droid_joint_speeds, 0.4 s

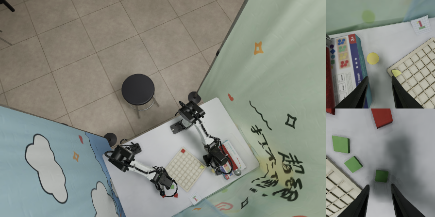R joints 33 92 50 -40 6 46, 249 -92 22, 17 -1 -99, -24 -97 -3, 46. L joints 10 80 44 -22 12 18, 334 252 74, 54 -12 -83, -20 -98 1, 49. Camera 133 -10 1358, -22 11 -97, 46 89 0

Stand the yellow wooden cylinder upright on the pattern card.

[0.00, 0.00, 0.00, 0.00, 0.00, 0.00, 0.51, -0.13, -0.07, -0.32, 0.54, -0.28, -0.44, 0.47]
